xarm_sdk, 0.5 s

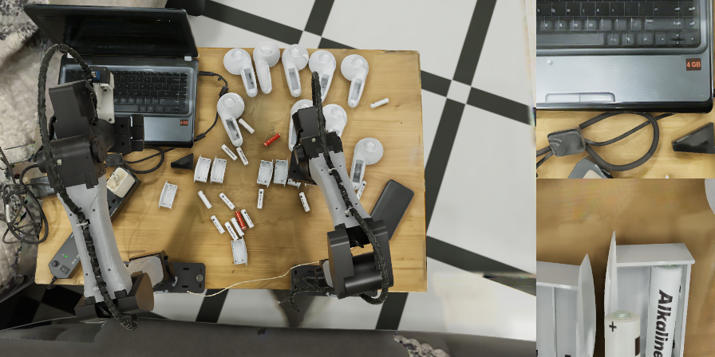R 239 -138 54, 0 2 -100, -13 -99 -2, 10. L 277 248 306, 48 2 -88, -1 -100 -2, 93. Camera -17 -50 1263, 20 1 -98, 2 -100 0
right.set_servo_cartesian([239.5, -137.6, 53.6, -179.1, -0.1, -7.6])
right.set_gripper_position(96)
left.set_servo_cartesian([276.8, 247.6, 305.8, -178.4, -28.5, -1.1])
left.set_gripper_position(850)

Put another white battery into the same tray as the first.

right.set_servo_cartesian([236.8, -140.7, 53.3, -179.6, 0.6, -7.4])
right.set_gripper_position(47)
left.set_servo_cartesian([276.6, 247.5, 305.8, -178.4, -28.5, -1.1])
